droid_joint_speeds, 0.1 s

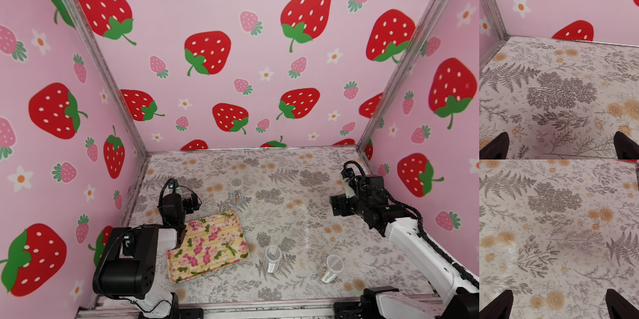R joints 4 66 46 -28 4 -6, 324 -295 167, 68 -3 -73, 10 -99 13, 87. L joints -2 93 28 41 -9 -5, 410 317 102, 91 13 -40, 14 -99 1, 95. Camera -104 77 866, 68 0 -74, -3 -100 -2

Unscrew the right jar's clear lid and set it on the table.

[0.65, 0.24, 0.88, -2.15, -0.12, 0.38, 0.09, 0.00, 0.00, 0.00, 0.00, 0.00, 0.00, 0.00]
